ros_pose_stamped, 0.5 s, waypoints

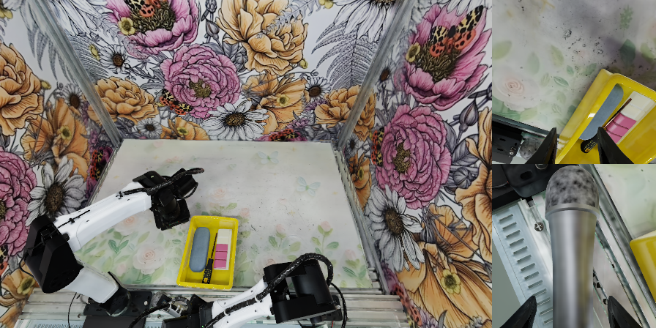R -33 84 28, 22 46 -86, 91 -42 0, 68. L 223 139 140, 6 1 -100, 41 -91 1, 41. Camera -129 -93 895, 64 0 -77, 2 -100 1
right_pose: {position: {x: -0.0327, y: 0.0838, z: 0.0275}, orientation: {x: -0.814, y: -0.518, z: -0.222, w: 0.139}}
right_gripper: {position: 0.0684}
left_pose: {position: {x: 0.2227, y: 0.1386, z: 0.1399}, orientation: {x: 0.977, y: 0.212, z: 0.030, w: 0.000}}
left_gripper: {position: 0.0411}

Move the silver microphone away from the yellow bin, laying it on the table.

right_pose: {position: {x: -0.0288, y: 0.0923, z: 0.0241}, orientation: {x: -0.816, y: -0.517, z: -0.219, w: 0.141}}
right_gripper: {position: 0.0645}
left_pose: {position: {x: 0.2226, y: 0.1384, z: 0.1399}, orientation: {x: 0.977, y: 0.212, z: 0.030, w: 0.000}}
